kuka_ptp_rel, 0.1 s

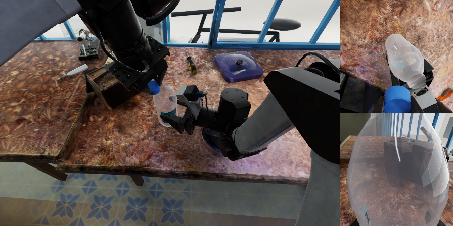R joints 15 120 37 73 -51 -14, 370 -75 78, 40 91 -11, 91 -39 10, 66. L joints -46 132 149 -91 0 -88, 334 -39 208, 19 -20 -96, 64 -72 28, 29. Camera 59 -77 486, 58 0 -81, 0 -100 0

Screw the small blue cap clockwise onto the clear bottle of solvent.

R: PTP_REL {A1 0.47, A2 -0.92, A3 -0.23, A4 -1.48, A5 0.85, A6 -1.80}
R: GRIP(59.4)
L: PTP_REL {A1 -0.02, A2 -0.05, A3 -0.25, A4 0.11, A5 -0.01, A6 -0.02}
L: GRIP(18.9)
